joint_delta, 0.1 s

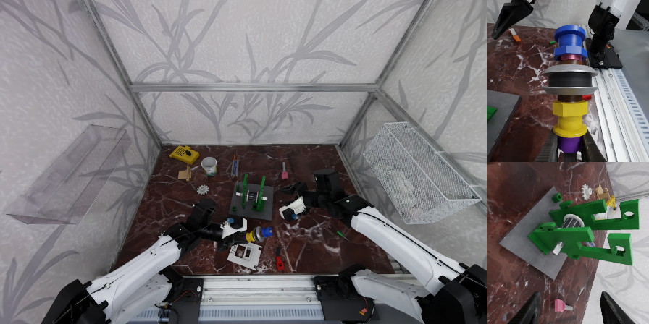R joints 22 69 47 -22 -28 -98, 281 -106 185, 41 67 -61, 55 36 76, 59. L joints -33 59 26 -8 52 29, 138 52 150, -6 -91 -42, -100 2 9, 22. Camera -51 61 800, 64 -1 -77, -1 -100 0

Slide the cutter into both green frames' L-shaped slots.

R500493491537534517501 L502506529494419586489
